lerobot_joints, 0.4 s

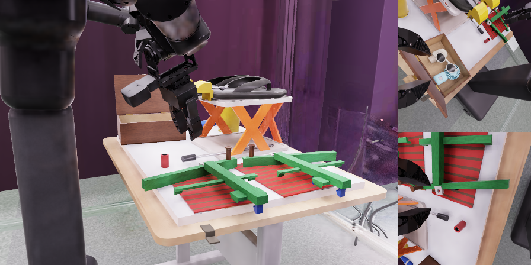R joints -48 -75 72 -137 62 -29 51, 303 -159 124, 33 29 -90, -26 94 21, 41. L joints -78 84 -85 -86 31 -42 -93, 333 376 262, -23 -51 -83, -77 62 -17, 47. Camera 0 -954 336, 37 90 -24, 92 -38 0
{"right_j1.pos": -47.7, "right_j2.pos": -74.9, "right_j3.pos": 71.8, "right_j4.pos": -137.4, "right_j5.pos": 62.2, "right_j6.pos": -29.1, "right_j7.pos": 50.8, "right_grip.pos": 44, "left_j1.pos": -78.3, "left_j2.pos": 83.7, "left_j3.pos": -84.7, "left_j4.pos": -85.7, "left_j5.pos": 31.2, "left_j6.pos": -41.9, "left_j7.pos": -92.6, "left_grip.pos": 50}

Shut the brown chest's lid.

{"right_j1.pos": -40.8, "right_j2.pos": -74.0, "right_j3.pos": 77.4, "right_j4.pos": -142.6, "right_j5.pos": 73.3, "right_j6.pos": -22.4, "right_j7.pos": 61.3, "right_grip.pos": 44, "left_j1.pos": -76.4, "left_j2.pos": 83.6, "left_j3.pos": -86.1, "left_j4.pos": -80.6, "left_j5.pos": 36.9, "left_j6.pos": -40.4, "left_j7.pos": -93.6, "left_grip.pos": 51}
